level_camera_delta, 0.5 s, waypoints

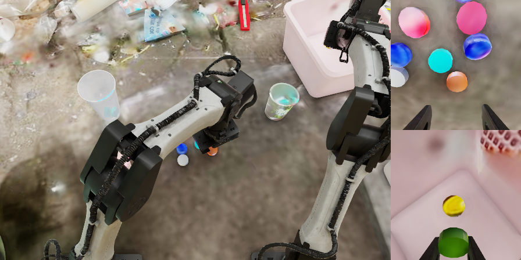R 416 702 611, 22 75 62, 95 -2 -32, 29. L 49 755 307, 1 100 1, 89 -1 46, 52. Camera 817, 0 91 41, 100 0 0

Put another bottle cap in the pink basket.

R505482513510497498489 L501500502501498499501
